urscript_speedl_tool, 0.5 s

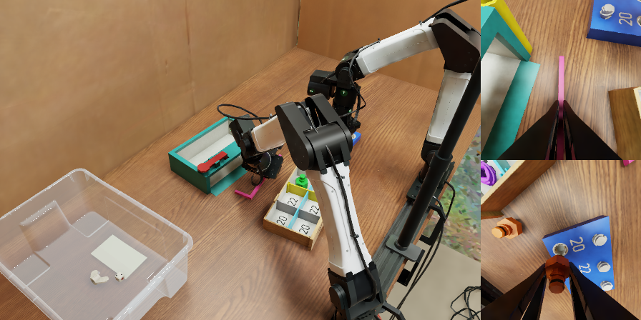R 279 712 883, 2 100 -1, -51 2 86, 30. L 83 763 825, 29 79 54, 88 1 -48, 8. Camera 779, 0 66 75, 100 0 0

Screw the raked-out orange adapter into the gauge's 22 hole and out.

speedl(in_tool([0.002, 0.001, 0.012, 0.00, 0.00, 0.00]), a=5) # right
rq_move(255) # right
speedl(in_tool([0.000, 0.001, 0.000, -0.01, 0.01, -0.01]), a=5) # left
rq_move(188) # left
